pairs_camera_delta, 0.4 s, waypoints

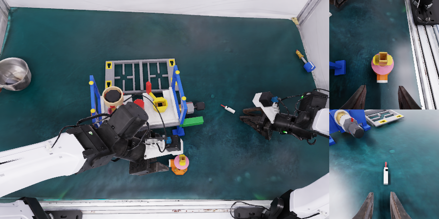R 259 19 782, -78 -19 59, 51 -74 44, 26. L -2 132 649, 69 35 64, -1 88 -47, 44. Camera 724, 5 -44 -90

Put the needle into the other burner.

R: position x=+4 y=-4 z=+0 rotation rx=+1.6 ry=+1.7 rz=+0.1 grip=-1 | L: position x=+0 y=+0 z=+0 rotation rx=-0.1 ry=-0.1 rz=+0.0 grip=+1
